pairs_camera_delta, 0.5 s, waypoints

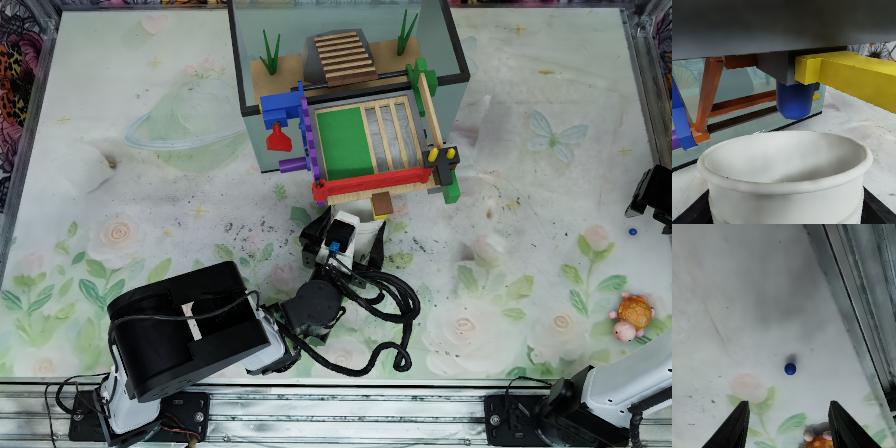R 487 -7 828, 1 33 94, 86 47 -18, 57. L 30 -5 815, 37 -84 40, 93 35 -14, 79. Camera 844, -2 -34 -94

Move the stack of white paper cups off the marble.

R: position x=+0 y=+0 z=+0 rotation rx=-0.1 ry=+0.0 rz=+0.0 grip=-1 | L: position x=-4 y=+22 z=-6 rotation rx=-0.9 ry=-0.1 rz=+1.9 grip=-1
